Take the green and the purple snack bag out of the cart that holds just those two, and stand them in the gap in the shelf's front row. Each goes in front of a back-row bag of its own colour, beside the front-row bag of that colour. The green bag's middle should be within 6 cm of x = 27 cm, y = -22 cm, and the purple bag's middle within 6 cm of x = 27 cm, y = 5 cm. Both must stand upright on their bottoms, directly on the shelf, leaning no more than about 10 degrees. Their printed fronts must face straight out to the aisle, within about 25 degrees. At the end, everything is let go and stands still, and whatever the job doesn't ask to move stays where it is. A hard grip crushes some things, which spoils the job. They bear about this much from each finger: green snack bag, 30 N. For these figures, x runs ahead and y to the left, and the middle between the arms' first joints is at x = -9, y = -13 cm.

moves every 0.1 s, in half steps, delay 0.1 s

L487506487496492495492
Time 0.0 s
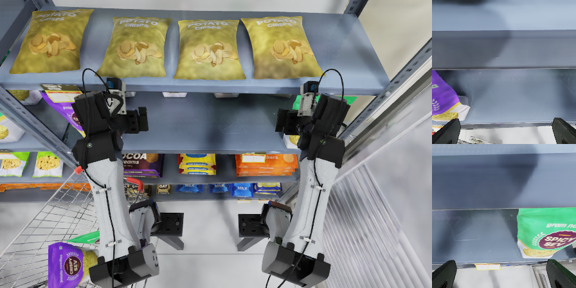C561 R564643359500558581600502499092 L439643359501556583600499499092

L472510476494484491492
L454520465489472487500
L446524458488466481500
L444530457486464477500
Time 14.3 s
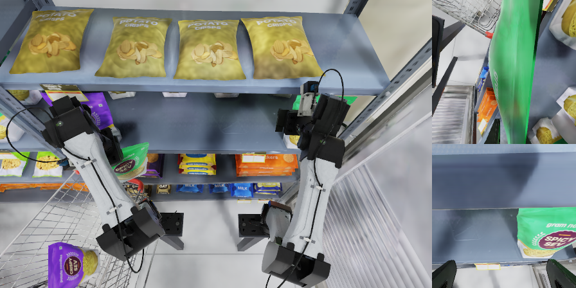C561 R564644359500558581600502499092 L432657330503596527459477588014

L556456527516504500500
L567452532517510499500
L546458524514504499500
L549466523509504496500
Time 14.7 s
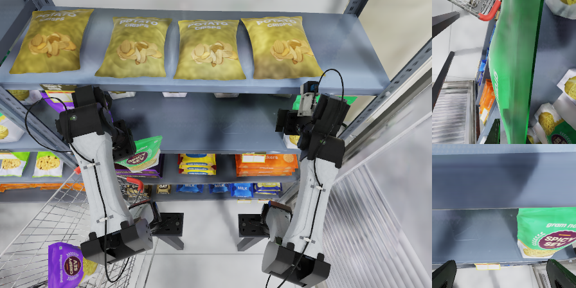C561 R564644359500558581600502499092 L443653334507595531466473590014

L556472527505510496500
L570472531503516495500
L549474523505510496500
L553476521505510496500
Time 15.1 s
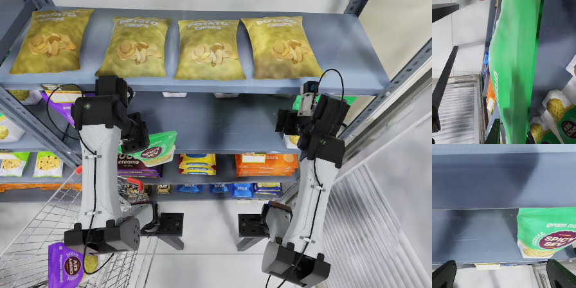C561 R564644359500558581600502499092 L453652339514595527476477594014

L562478521504514498500
L576478525502520497500
L553480521504512498500
L555478522507510497500
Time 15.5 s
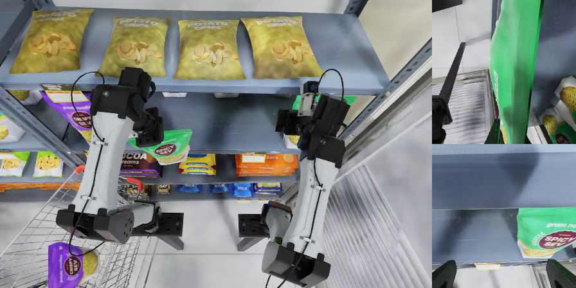C561 R564644359500558581600502499092 L465652342519596520487482597014

L565474523508514498500
L579474527508520498500
L556478523510512499500
L555478522513510498500
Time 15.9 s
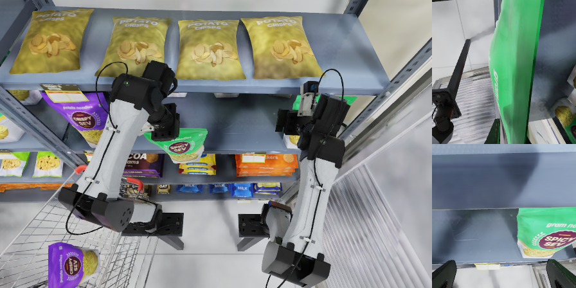C561 R564644359500558581600502499092 L476652345522596516498484599014

L564472522515512498500
L578470529515518498500
L556474523515512498500
L555478522517510499500
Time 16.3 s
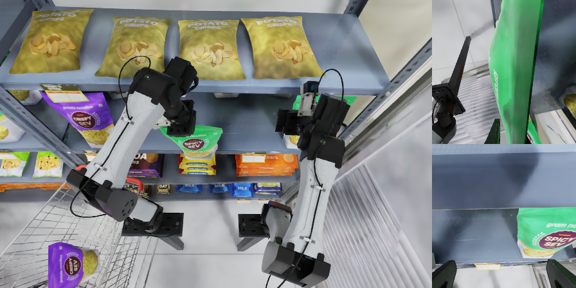C561 R564644359500558581600502499092 L488651347524596515509482598014

L561476523519510500500
L574474529520514498500
L557476525518508497500
L546478521517506499500
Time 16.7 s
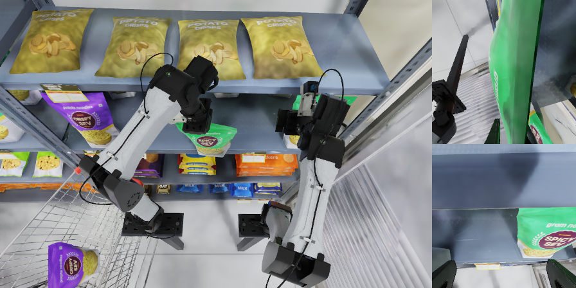C561 R564644359500558581600502499092 L498651349526595516517479596014

L537478520519504500500
L539478521520504498500
L534478521520502498500
L526476518518500497500
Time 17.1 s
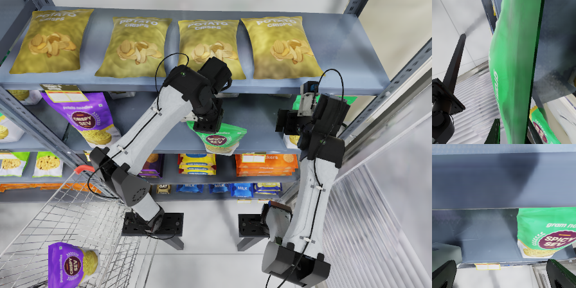C561 R564644359500558581600502499092 L506653351526595517522477595014

L520474517518500497500
L517474518518498497500
L517472518515498498500
L519472519516500496500
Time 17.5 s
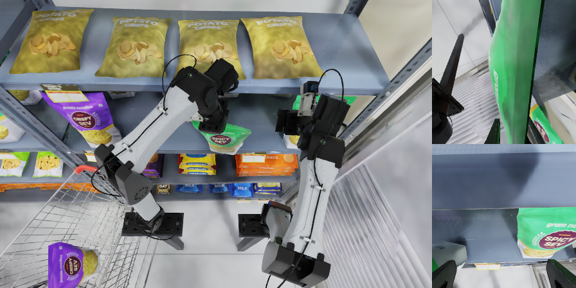C561 R564644359500558581600502499092 L509653351527595518523475594014

L519474519516500496500
L512474514515500498500
L508474514515498498500
L504474512514498497500
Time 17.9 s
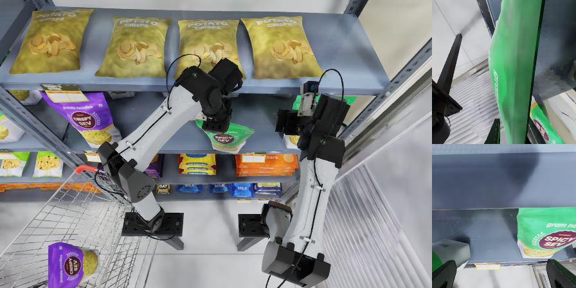C561 R564644359500558581600502499092 L511653352527594519524474594014

L503474514514498497500
L502474513514498497500
L502474513514498497500
L501476510513498498500
L499480506510498499500
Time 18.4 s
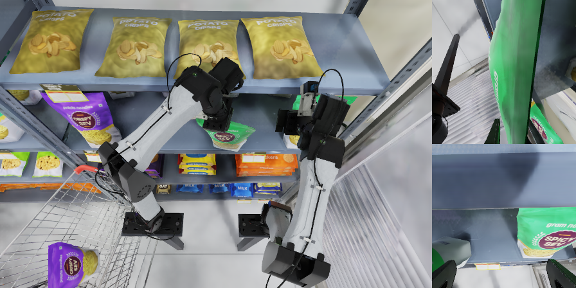C561 R564644359500558581600502499092 L511652353527594522524472593014

L498486503505498499500
L497490501
L498492499
L498494499
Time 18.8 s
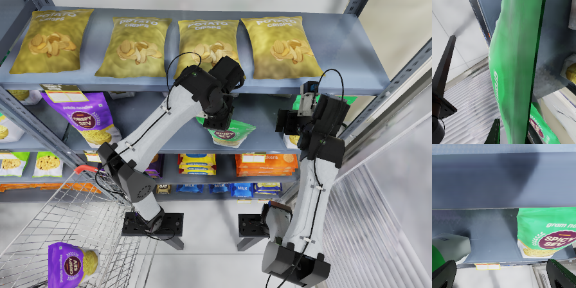C561 R564644359500558581600502499092 L511651354527593524523469592014

L498494499
L498500499
L499506497
L499508497
L494518494
L492528490
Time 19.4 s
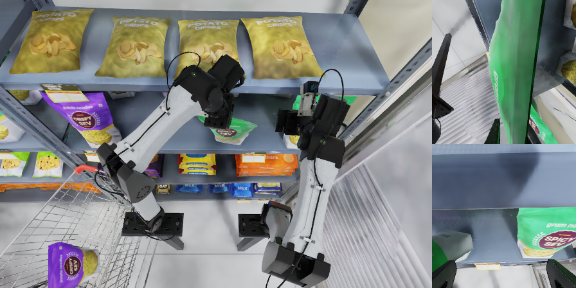C561 R564644359500558581600502499092 L512650355529592527522466591014

L490530489495500504500
L490532489495500504500
L492534490495500504500
L492530490495500504500
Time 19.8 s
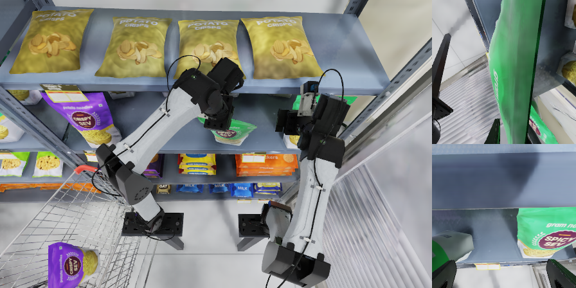C561 R564644359500558581600502499092 L512652355530592527522466591014

L490532489494500506500
L492532490495500504500
L492530490
L490530489495500504500
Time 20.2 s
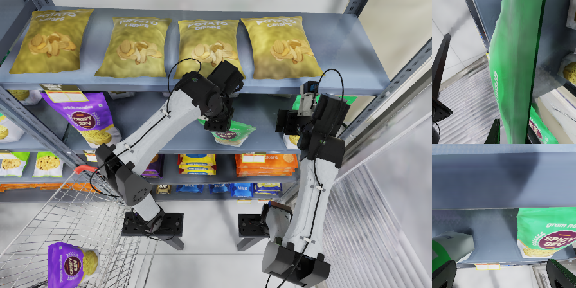C561 R564644359500558581600502499092 L512654355530592527522466591014

L490532489495500504500
L492534490494500506500
L500500500500500500500
hold
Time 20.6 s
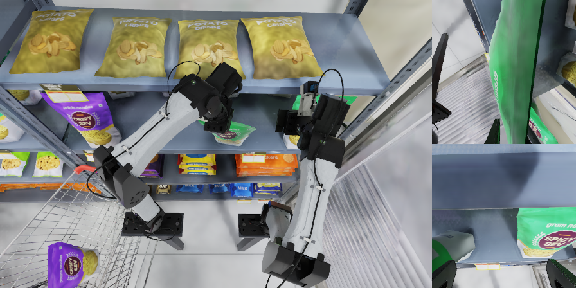C561 R564644359500558581600502499092 L512654355530591528522465591014

hold
hold
hold
hold
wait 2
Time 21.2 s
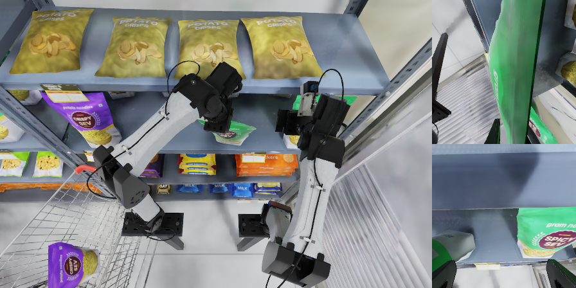C561 R564644359500558581600502499092 L512654355531591528522465591014

hold
hold
L503504511508500498539
L506502520519500495539
L502510520528500496519
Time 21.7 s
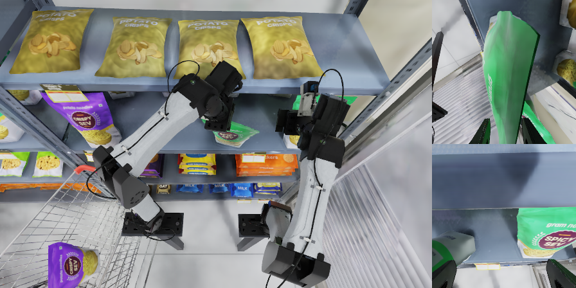C561 R564644359500558581600502499092 L514651358534588533520459589043

L493532512528500501500
L487540513530500504500
L486536515534500506500
L486528519536500506500
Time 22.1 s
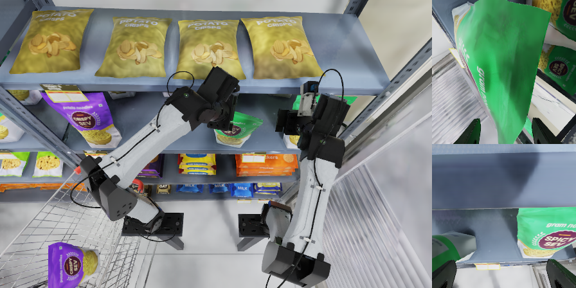C561 R564644359500558581600502499092 L516648362542575552513439578052

L486520522538500507500
L487518525541500506500
L488514528545500507500
L472496497531500510500
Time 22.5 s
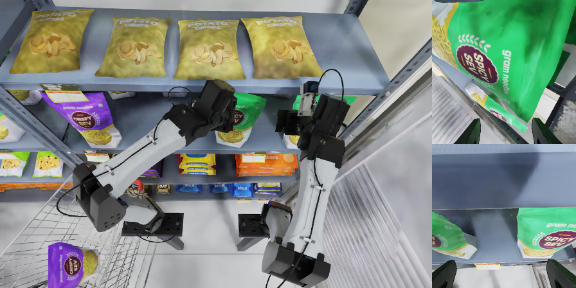C561 R564644359500558581600502499092 L518647367546556569507420560052

L455478463517500515500
L437478443505498515500
L433500440494496513500
L438516448488496512500
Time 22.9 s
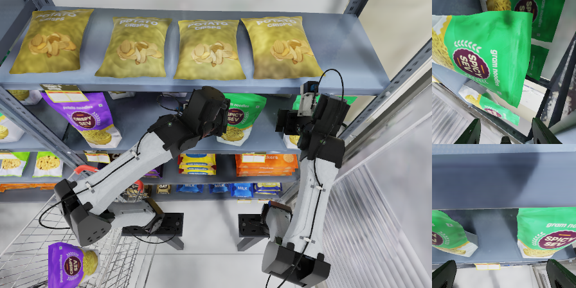C561 R564644359500558581600502499092 L509639359543552574509416554052

L438540460482494510500
L435558468479490508500
L431576474474488508500
L445584483473490509500
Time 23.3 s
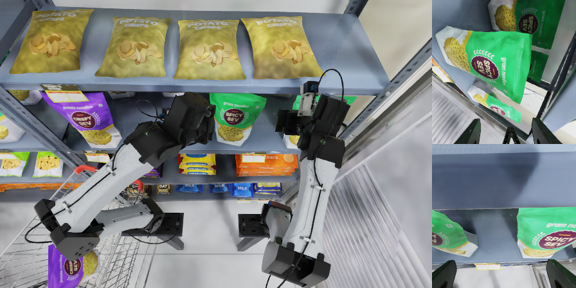C561 R564644359500558581600502499092 L498638353539555574507418557052

L448596482469490509500
L444602480464490509500
L432608477463488508500
L450590479466492505500
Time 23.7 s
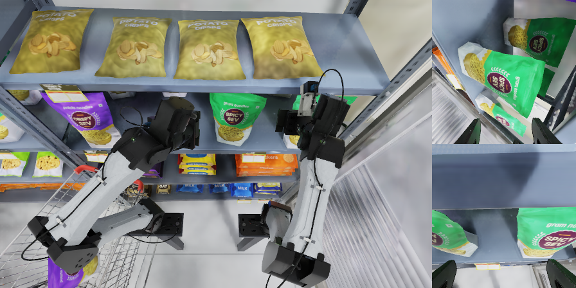C561 R564644359500558581600502499092 L488644351533562572504423564052

L450588479467490504500
L443590479465488504500
L429596475462484505500
L450584479466490502500
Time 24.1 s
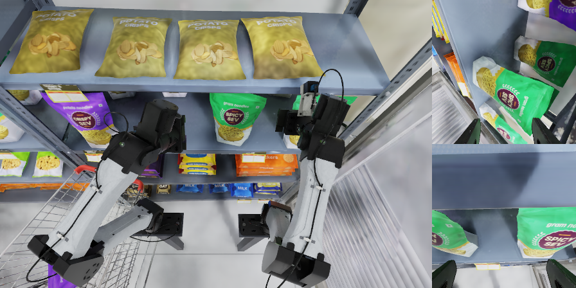C561 R564644359500558581600502499092 L475650349524569568495431572052

L451580477467492501500
L443582475466490502500
L429584471464486501500
L456572476469494500500
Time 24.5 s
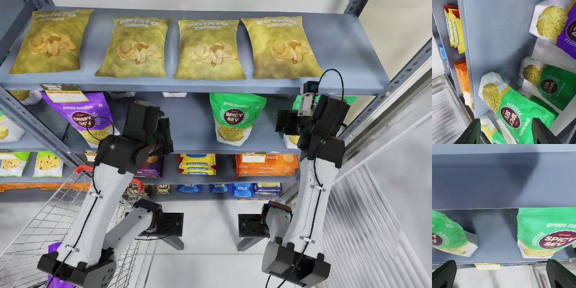C561 R564644359500558581600502499092 L463655347516575564484438577052

L457572474469494497500
L449574471467490496500
L435576468465484495500
L438576464466484494500
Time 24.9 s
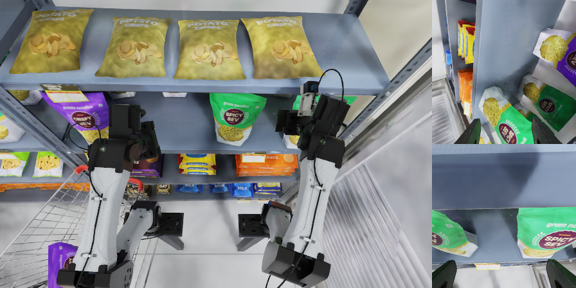C561 R564644359500558581600502499092 L452658344507580560474444578052

L440578461466484491500
L441578462465486488500
L445580459466486486500
L447580456468486483500
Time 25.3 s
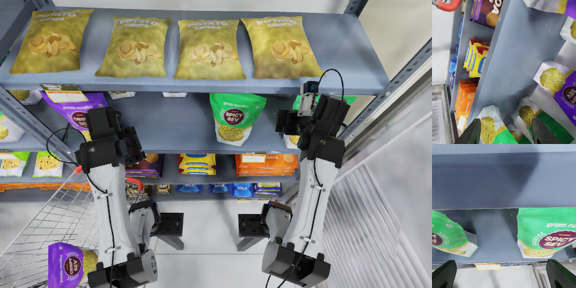C561 R564644359500558581600502499092 L438663339498585552460452578052

L451578454469486481500
L453574450470486480500
L452574447471486478500
L453574446474484477500
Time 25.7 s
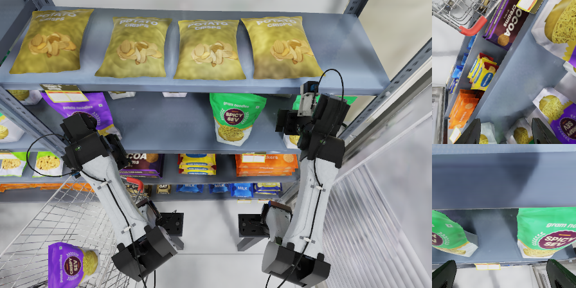C561 R564644359500558581600502499092 L427667333494590543448460575052

L477564460480494479500
L482562456484494476500
L476562448483488473500
L468564438482482472500
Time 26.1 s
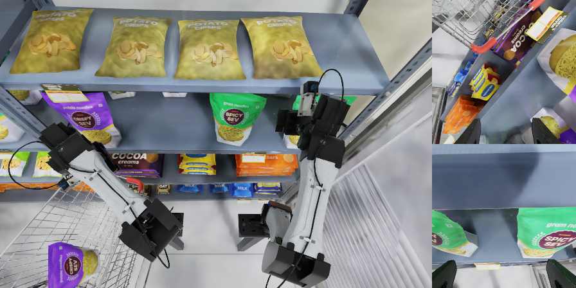C561 R564644359500558581600502499092 L415672325492594534436469570052

L481560454485490475500
L484556450489492477500
L479554443489488477500
L472556434490484475500
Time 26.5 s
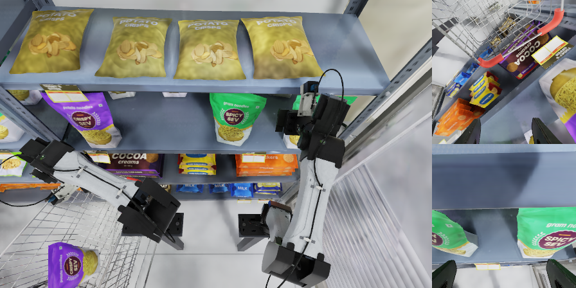C561 R564644359500558581600502499092 L408676318493596529428475565052

L484550450491490476500
L485546448494490480500
L478542440493488481500
L468544429493484481500
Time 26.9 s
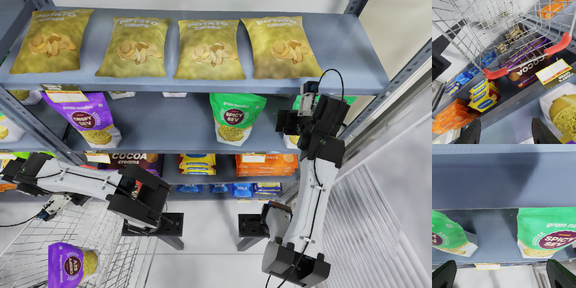C561 R564644359500558581600502499092 L401681308497597524419484556052

L477538446493490484500
L481538444495492485500
L479536435495488485500
L473542425496484484500
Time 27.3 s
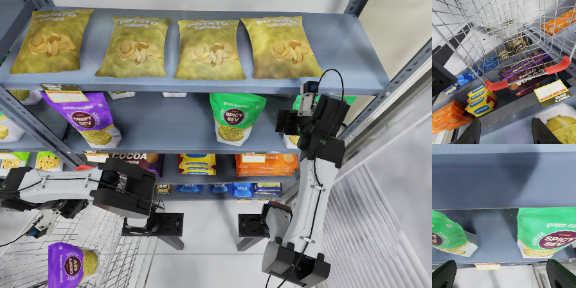C561 R564644359500558581600502499092 L395684298498598521413488548052

L484538441498490485500
L489538442498492485500
L486538435498490485500
L481544423498486485500
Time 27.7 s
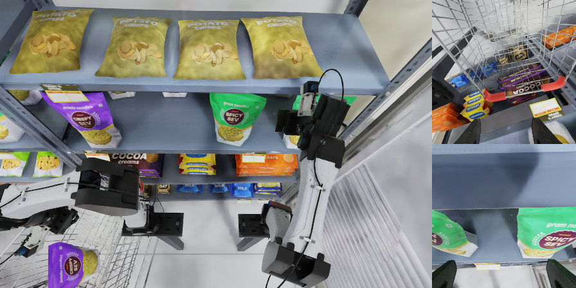C561 R564644359500558581600502499092 L390687289499598518410491542052

L492542441499490486500
L496542441499490486500
L495542436501488487500
L490546424499484486500
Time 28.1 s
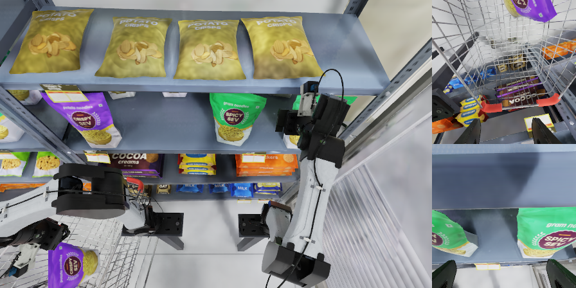C561 R564644359500558581600502499092 L384690278499599516406494534052

L498544442502488485500
L499544443502490485500
L499546436504488486500
L498550426503486488500
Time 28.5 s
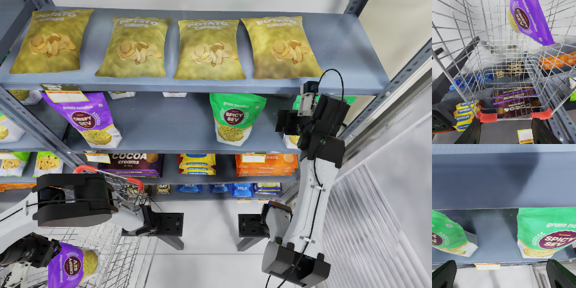C561 R564644359500558581600502499092 L379693265499599513403496524052

L507548443504490486500
L509544454504492486500
L511542460505492489500
L512542461505492489500
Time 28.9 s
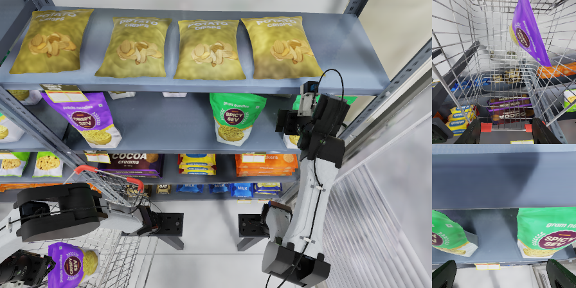C561 R564644359500558581600502499092 L377696255499599512402497518052

L515542467506494487500
L515540476507496488500
L516538482507496488500
L518538485507496488500
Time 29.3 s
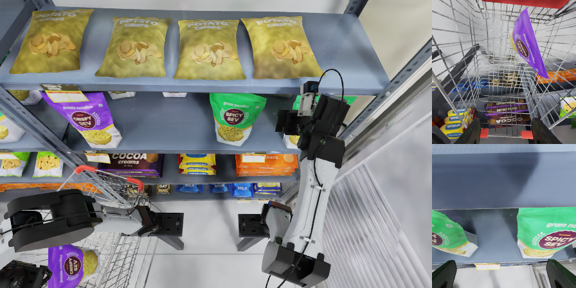C561 R564644359500558581600502499092 L376698250500599511401498514052

L517536487506496490500
L517538487506496490500
L517538487507496488500
L520536491507498488500
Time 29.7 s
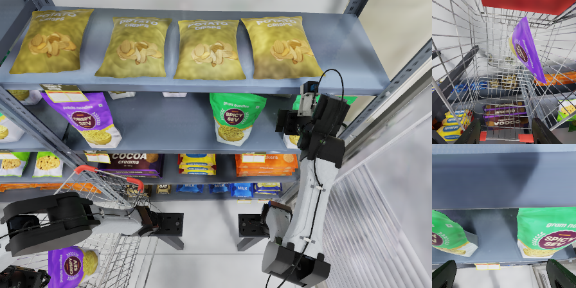C561 R564644359500558581600502499092 L375699247499599510401498513052

L521534496509498489500
L523532500509500489500
L522532502509500489500
L523534505509500489500
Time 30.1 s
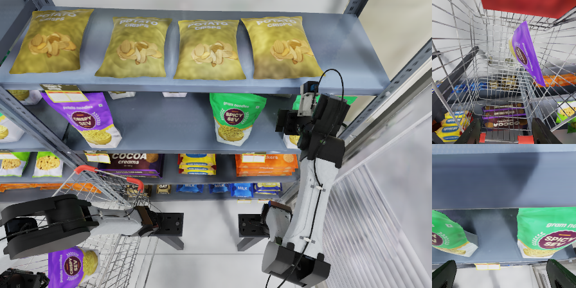C561 R564644359500558581600502499092 L375699246499600510401498512052

L523534505509500489500
L522528506509500489500
L518520509507500493500
L514516511506500494500
